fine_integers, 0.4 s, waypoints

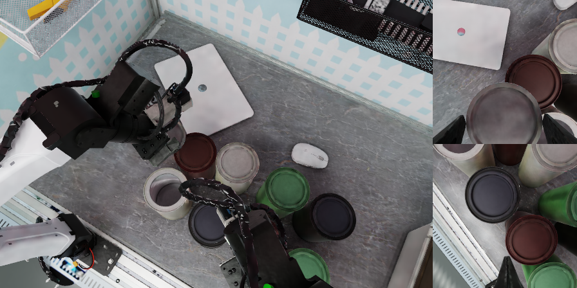R 167 -44 224, 18 27 -94, 84 -54 0, 0. L 298 212 212, 43 -17 -88, -40 -92 -2, 87. Camera 135 5 762, 33 17 -93, 48 -88 2
16713,-4377,22405,-25910,-14163,-4406,0,29833,21214,21243,29135,-6191,7273,8688

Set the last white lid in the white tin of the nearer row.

16659,-4425,22402,-25924,-14251,-4255,0,20531,17201,18916,28329,-8661,6043,8364
